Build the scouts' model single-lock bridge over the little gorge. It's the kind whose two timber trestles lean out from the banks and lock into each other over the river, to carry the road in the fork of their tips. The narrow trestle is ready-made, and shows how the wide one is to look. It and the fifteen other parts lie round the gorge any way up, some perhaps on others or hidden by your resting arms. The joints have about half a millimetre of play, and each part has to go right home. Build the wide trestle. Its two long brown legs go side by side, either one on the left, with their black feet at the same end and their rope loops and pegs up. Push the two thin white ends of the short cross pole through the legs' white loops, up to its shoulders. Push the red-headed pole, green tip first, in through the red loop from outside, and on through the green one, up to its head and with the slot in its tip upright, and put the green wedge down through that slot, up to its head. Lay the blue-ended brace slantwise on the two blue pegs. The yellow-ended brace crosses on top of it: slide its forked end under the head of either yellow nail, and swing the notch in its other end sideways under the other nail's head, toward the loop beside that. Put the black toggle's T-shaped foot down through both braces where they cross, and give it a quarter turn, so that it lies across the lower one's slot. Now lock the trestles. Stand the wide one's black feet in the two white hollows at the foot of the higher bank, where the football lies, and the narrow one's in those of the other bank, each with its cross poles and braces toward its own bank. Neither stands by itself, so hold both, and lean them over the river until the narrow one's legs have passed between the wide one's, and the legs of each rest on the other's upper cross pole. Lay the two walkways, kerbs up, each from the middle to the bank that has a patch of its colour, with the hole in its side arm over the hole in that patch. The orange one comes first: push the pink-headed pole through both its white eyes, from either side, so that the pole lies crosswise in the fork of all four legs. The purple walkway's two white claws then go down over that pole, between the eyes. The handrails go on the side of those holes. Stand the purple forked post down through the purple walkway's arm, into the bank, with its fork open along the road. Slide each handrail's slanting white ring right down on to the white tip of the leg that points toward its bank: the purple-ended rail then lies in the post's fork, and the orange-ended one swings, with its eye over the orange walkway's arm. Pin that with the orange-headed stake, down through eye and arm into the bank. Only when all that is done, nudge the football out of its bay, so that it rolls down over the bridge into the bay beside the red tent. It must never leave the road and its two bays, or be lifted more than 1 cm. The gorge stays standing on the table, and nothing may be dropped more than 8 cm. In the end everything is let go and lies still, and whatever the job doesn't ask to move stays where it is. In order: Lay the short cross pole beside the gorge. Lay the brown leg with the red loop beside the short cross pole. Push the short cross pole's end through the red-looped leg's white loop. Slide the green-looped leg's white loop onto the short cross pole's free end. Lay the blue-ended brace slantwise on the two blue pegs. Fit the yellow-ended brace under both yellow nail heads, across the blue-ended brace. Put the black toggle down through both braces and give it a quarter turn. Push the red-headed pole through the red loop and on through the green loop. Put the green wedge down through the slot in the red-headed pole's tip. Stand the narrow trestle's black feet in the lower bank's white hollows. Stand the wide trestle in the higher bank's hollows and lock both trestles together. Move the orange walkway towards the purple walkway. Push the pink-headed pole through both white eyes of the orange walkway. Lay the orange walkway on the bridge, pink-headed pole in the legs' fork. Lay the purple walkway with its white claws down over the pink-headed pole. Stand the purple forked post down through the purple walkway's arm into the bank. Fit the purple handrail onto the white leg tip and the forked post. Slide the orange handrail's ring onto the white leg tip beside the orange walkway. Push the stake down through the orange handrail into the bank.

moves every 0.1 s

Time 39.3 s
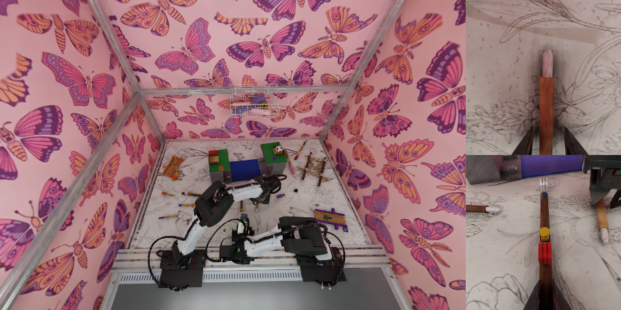C551 R506718318500549587600505497012 L532723349510596526597497475029

hold
L499501499
L499501498
L499501498499500501470
